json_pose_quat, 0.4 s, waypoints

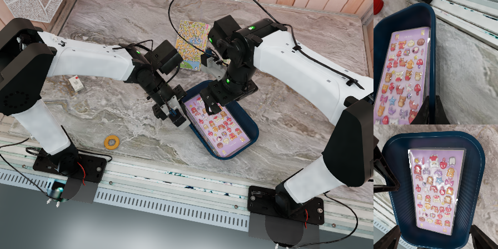R 210 -94 126, -2 14 -99, 70 -71 -11, 90. L 173 -2 61, -26 -66 -71, -66 66 -37, 8. Camera -145 -60 725, 42 8 -91, 18 -98 0
{"right": {"position": [0.210, -0.094, 0.126], "rotation": [0.067, -0.924, -0.375, -0.018], "gripper": 0.090}, "left": {"position": [0.173, -0.002, 0.061], "rotation": [0.248, 0.292, -0.877, 0.291], "gripper": 0.008}}

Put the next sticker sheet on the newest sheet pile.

{"right": {"position": [0.200, -0.099, 0.117], "rotation": [0.056, -0.925, -0.375, 0.009], "gripper": 0.091}, "left": {"position": [0.184, 0.000, 0.054], "rotation": [0.223, 0.311, -0.877, 0.291], "gripper": 0.000}}
